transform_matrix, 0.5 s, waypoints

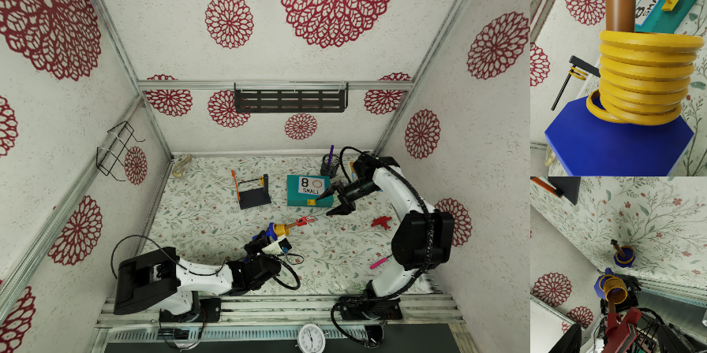R 291 -166 215, -9 76 -65, -62 -55 -56, 59. L 217 53 129, 93 -20 -31, -37 -53 -77, 19. Camera -127 54 885, 64 -1 -77, -1 -100 0
right matrix: 0.778 -0.623 -0.086 0.291 -0.355 -0.548 0.757 -0.166 -0.519 -0.559 -0.647 0.215; gripper: 0.059
left matrix: 0.010 -0.365 0.931 0.217 -0.828 -0.525 -0.197 0.053 0.561 -0.769 -0.308 0.129; gripper: 0.019

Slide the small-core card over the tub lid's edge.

right matrix: 0.998 0.009 -0.067 0.347 0.050 -0.772 0.634 -0.194 -0.046 -0.636 -0.771 0.173; gripper: 0.060
left matrix: 0.010 -0.364 0.931 0.217 -0.827 -0.527 -0.198 0.053 0.562 -0.768 -0.306 0.129; gripper: 0.000
